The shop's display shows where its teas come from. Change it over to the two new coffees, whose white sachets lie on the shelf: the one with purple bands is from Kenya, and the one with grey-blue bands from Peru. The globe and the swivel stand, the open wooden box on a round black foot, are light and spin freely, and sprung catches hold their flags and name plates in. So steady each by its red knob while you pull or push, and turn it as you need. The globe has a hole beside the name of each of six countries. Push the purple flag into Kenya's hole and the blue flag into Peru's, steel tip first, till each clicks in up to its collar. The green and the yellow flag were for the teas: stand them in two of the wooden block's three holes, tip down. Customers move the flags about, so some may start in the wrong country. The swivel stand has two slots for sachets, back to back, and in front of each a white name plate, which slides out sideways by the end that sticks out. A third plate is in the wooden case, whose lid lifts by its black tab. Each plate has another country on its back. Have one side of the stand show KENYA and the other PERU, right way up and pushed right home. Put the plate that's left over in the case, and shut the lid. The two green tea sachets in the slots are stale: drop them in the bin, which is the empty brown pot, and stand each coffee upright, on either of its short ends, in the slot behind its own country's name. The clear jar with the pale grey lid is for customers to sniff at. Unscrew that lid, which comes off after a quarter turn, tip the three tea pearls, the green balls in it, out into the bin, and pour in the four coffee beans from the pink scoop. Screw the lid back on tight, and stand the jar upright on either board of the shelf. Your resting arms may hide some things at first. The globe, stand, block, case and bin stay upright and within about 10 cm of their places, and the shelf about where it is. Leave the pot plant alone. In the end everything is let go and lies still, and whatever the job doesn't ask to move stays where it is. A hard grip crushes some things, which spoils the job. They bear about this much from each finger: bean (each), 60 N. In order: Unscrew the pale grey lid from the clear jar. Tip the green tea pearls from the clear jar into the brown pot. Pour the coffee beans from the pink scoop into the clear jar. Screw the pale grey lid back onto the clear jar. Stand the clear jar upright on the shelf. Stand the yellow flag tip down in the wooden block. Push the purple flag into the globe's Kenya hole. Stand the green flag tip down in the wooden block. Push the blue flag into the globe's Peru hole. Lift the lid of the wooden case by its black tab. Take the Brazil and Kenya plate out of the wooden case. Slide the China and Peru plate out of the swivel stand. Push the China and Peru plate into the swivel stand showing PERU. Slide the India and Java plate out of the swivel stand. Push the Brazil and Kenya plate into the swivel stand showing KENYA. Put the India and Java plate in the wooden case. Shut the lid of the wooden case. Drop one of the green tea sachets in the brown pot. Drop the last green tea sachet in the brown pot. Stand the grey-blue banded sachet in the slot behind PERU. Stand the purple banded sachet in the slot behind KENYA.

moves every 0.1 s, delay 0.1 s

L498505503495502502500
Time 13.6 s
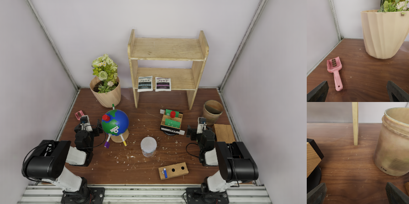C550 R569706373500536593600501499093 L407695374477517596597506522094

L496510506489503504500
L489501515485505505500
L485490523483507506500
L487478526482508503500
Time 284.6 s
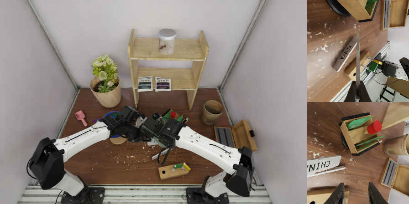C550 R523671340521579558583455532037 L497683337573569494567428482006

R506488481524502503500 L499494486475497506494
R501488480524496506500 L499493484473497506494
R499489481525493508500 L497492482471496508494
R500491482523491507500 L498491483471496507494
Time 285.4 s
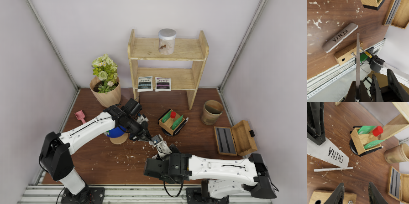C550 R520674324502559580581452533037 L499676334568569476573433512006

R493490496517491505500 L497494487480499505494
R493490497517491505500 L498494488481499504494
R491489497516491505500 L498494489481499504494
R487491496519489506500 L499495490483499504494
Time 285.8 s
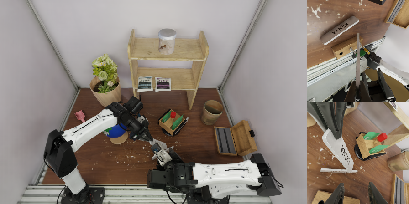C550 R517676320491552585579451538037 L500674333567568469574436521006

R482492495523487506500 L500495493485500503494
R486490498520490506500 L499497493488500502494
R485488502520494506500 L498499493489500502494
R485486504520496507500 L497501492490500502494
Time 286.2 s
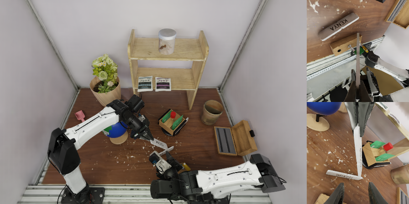C550 R513679318477540589573447543037 L500672333566567466575438525006

R489488504518498506500 L497501493490500502494
R494489506515501505500 L497501493491500501494
R496485508513503506500 L497501493491500501494
R499488509512505505500 L498501494492500501494
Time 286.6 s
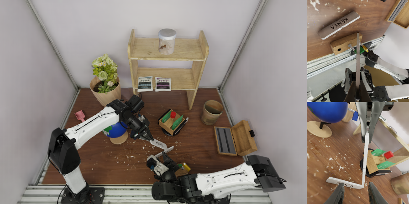C550 R509681318471529591571442541037 L500672333566566465575439526006

R502491509510505503500 L499500495494501501494
R504492508508506502500 L499499496496501501494
R507492509506506502500 L499498498
R509495509506507501500
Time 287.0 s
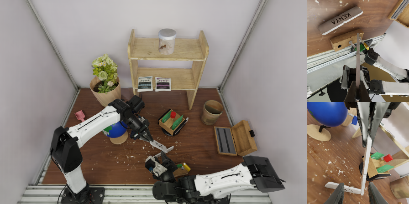C550 R508682319470524592571440538037 L500673331565565461576442530006

R510496508505506501500
R509495506505506501500
R508493505504505502500
R507492505504505502500
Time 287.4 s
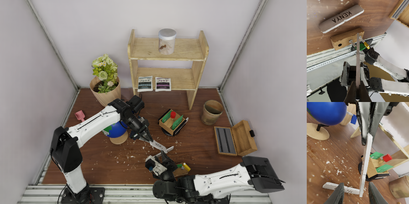C550 R508683320471523593570439537037 L500672331565565460576442531006

R508492505504505502500
R508493505504505502500
R507493504503505502500
R505494503502503502500
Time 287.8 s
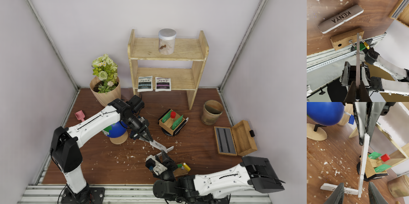C550 R509682321473521594571439534037 L500672331565565460576442530006

R503495501
R501497501
hold
hold
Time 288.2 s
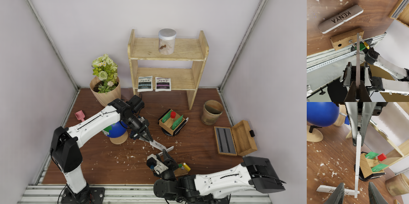C550 R510681321475519595573439531037 L500672331565565460576442530006

hold
hold
R496500501500499501500
R493498502500498502500
R491498508500498504500
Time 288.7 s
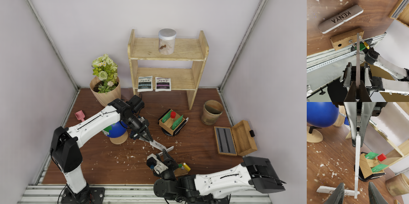C550 R510680322475518595574440531037 L500672331565565460576442530006

R489499512500498504500
R489501509500497503500
R488501508499496503500
R488501507499495502500
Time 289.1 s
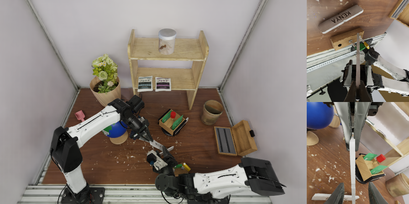C550 R510680326477516596576441528037 L500672331565565460576442530006

R490503509499496501500
R490505507499496500500
R490504503499495500500
R492504502499496500500
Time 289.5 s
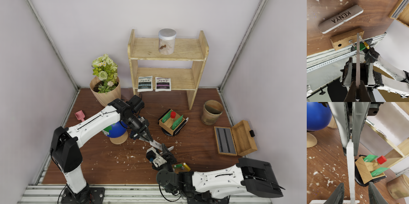C550 R509680329478516596577442528037 L500672331565565460576442530006

R494505503499497500500
R496508505498498499500
R496507503498497499500
R494506501498497499500
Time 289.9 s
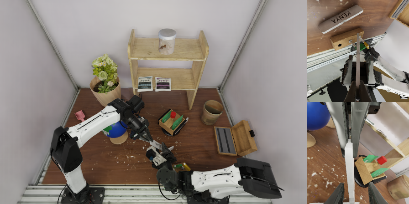C550 R509681331478516596577442527037 L500672331565565460576442530006

R493505499499496499500
R494504499499496500500
R494503499499496500500
R494503499499497500500
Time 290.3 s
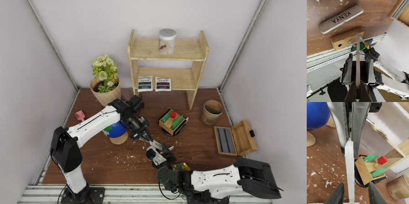C550 R509682331478517596576441528037 L500672331565565460576442530006

R494502498
R496502499
R497500499
R498499499500499501463
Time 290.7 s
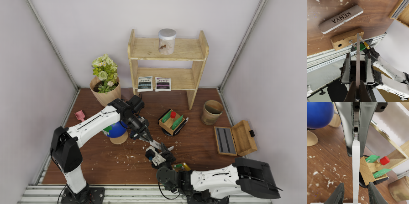C550 R508683331476517596575441530037 L500672331565565460576442530006

R499499499500500500463
R500499499500500500484
R500499500500500500495
R501499500500500500495
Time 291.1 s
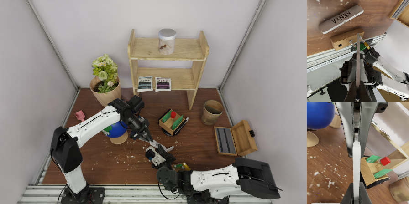C550 R508683331476518595576442530006 L500672331565565460576442530006

R500499500500500500494
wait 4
L500500500500500500524
L500500500500500500524
L500500500500500500519
hold
hold
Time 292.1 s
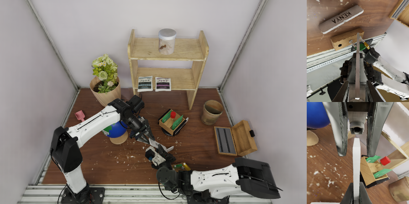C550 R508683331476518595575441530006 L500672331565565460576442530029

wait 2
L492495500500500501500
L485490501499501501500
L475484509501500501500
L469481514504498502500
L475487509503499502500
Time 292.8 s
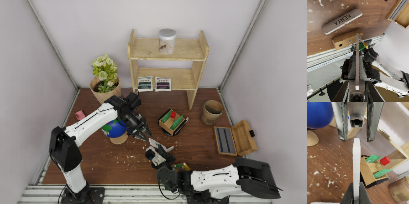C550 R508683331476518595575441530006 L496669335566565463575441530029

L481497501507499502500
L487504494511500502500
L487507494515499502500
L489506497518498501500
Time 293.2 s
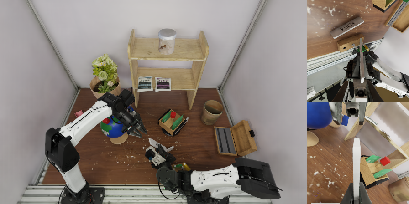C550 R508683331476518595575441530006 L490668337566568468575441529029

R500507503496501499494 L489510499523498501500
R500513507491501497494 L489515499526499502500
R500516510488502496494 L492515499525499502500
R503520512486504495494 L496510503523500502500
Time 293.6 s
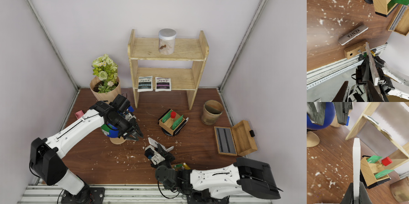C550 R507682332476521595576443532006 L485672335564574482576438519029

R504523512485504495494 L498508506521500501500
R504525512484504494494 L498509506519500501500
R504526516480506495494 L495513503523501502500
R503525519476508496494 L495514503527501503500
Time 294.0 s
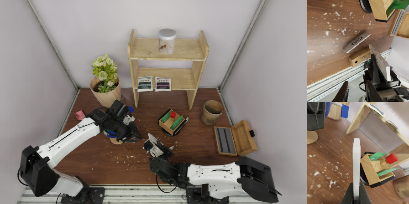C550 R507685337481533592577447535006 L483676335563578495578438508029

R503524520473510498494 L495515503531502503510
R504526518471510498494 L496514507533501503510
R506529515470510499494 L497514512534501504506
R507531512470510499494 L498513514535500504500
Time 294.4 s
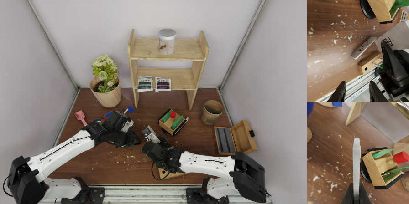C550 R505686346489552585582457537006 L481682332559580512581442491039

R506530510470511500494 L499511516535500505500
R505529509471512501494 L499510517535499505500
R504528509471513502494 L500507519536498505500
R504529508471514503494 L500506520536498505500
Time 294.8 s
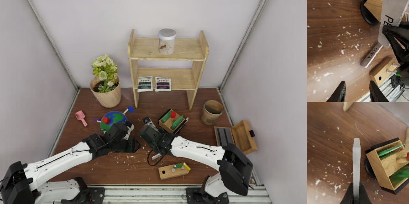C550 R504690354495571570589471536006 L480690332554578532584452474039

R503529506472516503494 L501505522536497505500
R502529504472516503494 L501503523536495505500
R500529502473518503494 L502501523536493504500
R500529501473519504494 L502502523535492504500
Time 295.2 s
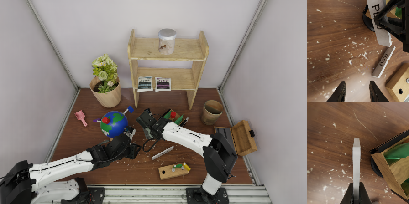C550 R502694360498585553595485527006 L480696334548570553587469462039

R498529498474520503494 L500503522534490504500
R496530496475521503494 L498502521533488503500
R494530494475522503494 L497502517531488503500
R494531492476523502494 L496503513528488502500
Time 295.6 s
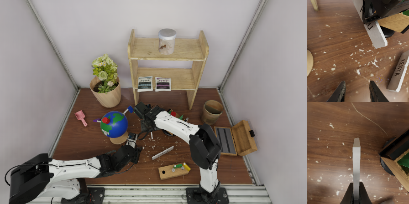C550 R497698365498593536599498511006 L481704337539558572591489459039

R495531491476524501494 L494503508521491502500
R495532489476525501494 L494503504515494501500
R494533487477525500494 L494495504511495499500
R495534485477524499494 L496492503508496498500
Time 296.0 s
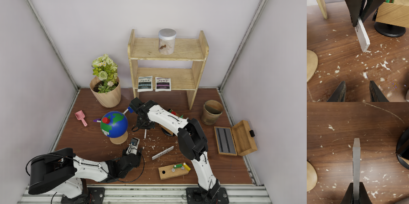C550 R491703368496598521599506489006 L480709339532548582593501463039

R502528484481518497494 L496492502506497498500
R504527482483514496494 L495494501505498498500
R505525481485511495494 L495496500504498499500
R504524484487509495494 L495497499503498500500
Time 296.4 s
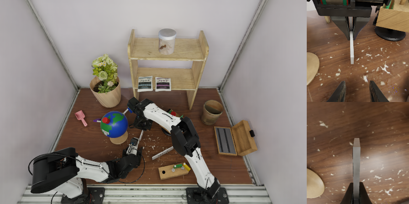C550 R487709367495599509596507473006 L480708339531545584593501464039

R506525486489506494494 L496498499
R508525486491503494494 L497498500
R509524488493502494494 L498499500
R509521489493501494494
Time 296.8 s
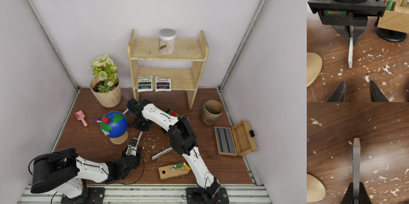C550 R485712366495600505594506468006 L479708339530543585594502466039

R511524488493501494494
R513527487492501493494
R513529486492500493494
R513526486492500493494
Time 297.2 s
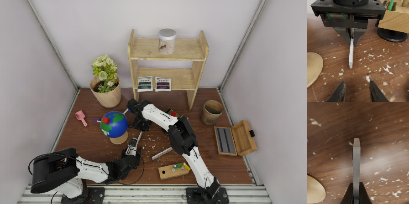C550 R485713366495600505594507467006 L479708339530543585594502466039

R512524486493500493494
R512522487493500493494
R512521487493500493494
R512520488493501493494
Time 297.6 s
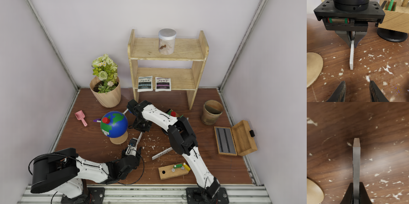C550 R485714366495600505594506467006 L479708339530543585594502466039

R512520488493501493494
R512518488493501494494
R510512490495500495494
R509508491496500496494
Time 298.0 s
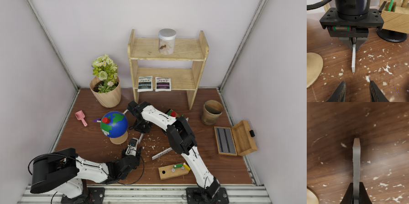C550 R486717365497600502594504467006 L479707339530542586594502466039

R508507492496500496494
R509507492496500496494
R509507492496500496494
R508507492496500496494
R508507492496500496494
R508507492496500496494
R508507492496500496494
R508507492496500496494
R508507492496500496494
R508507492496500496494
R505505494497500497494
R503504497498500498494
R501503498499500499494
R500501500
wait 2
R500501500500500500540
R500501500500500500540
R499500502501500500531
R495493506503500503500
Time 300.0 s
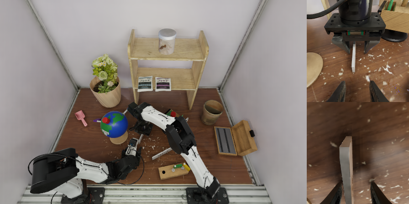C550 R488720363501600498594499466045 L479708339530543585594502466039

R493490508504500504500
R493490508504500504500
R492490508504500504500
R493490507504500504500
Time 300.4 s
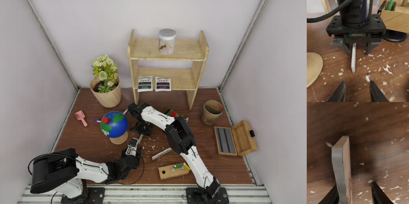C550 R488720363501600498594498466047 L479708339530543585594502466039

R496486504503500503500
R500483500501500501500
R502473498
R502463497
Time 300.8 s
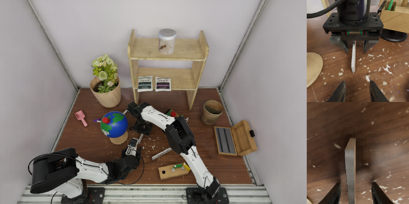C550 R487718364499600500594501466047 L479708339530543585594502466039

R503465497
R503470496500499500500
R508475498500495500500
R511478499499490501500
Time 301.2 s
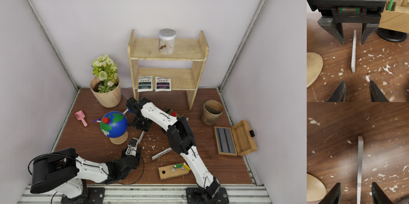C550 R485710366497600502594503467047 L479708339530543585594502466039

R512474502500487503500
R511470504501485504500
R512467506502484505500
R511467505502483506500
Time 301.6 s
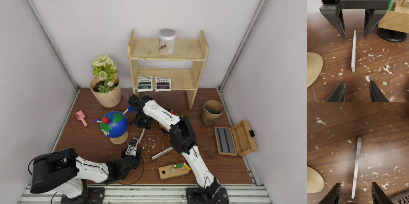C550 R488706367495600502597505476047 L479708339530543585594502466039

R514461507504479507500
R517454510505476507500
R519448513508473507500
R521446513510471507500
